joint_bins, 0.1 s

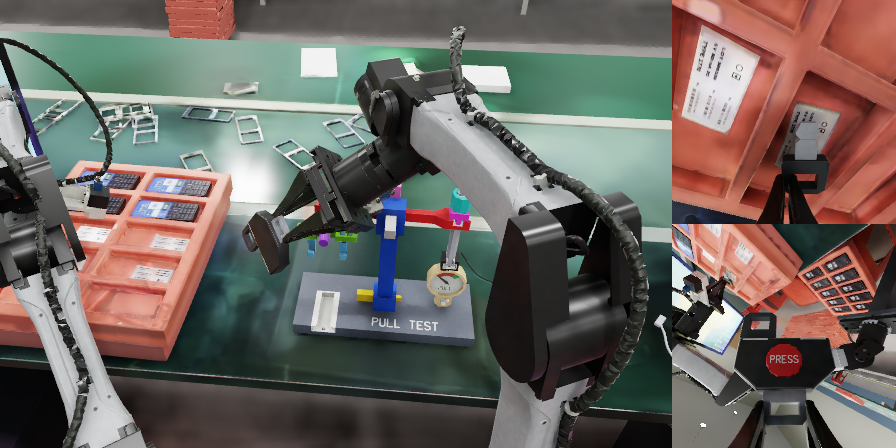R joints 25 95 95 -70 -51 78, 261 67 282, -14 80 -59, -73 -49 -49, 30. L joints 37 143 141 -88 1 103, 383 485 101, 1 -1 -100, -92 -40 -1, 6. Camera -262 -45 730, 76 8 -64, 10 -99 0

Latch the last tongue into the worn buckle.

128 128 128 128 128 128 0 128 128 128 128 128 128 0
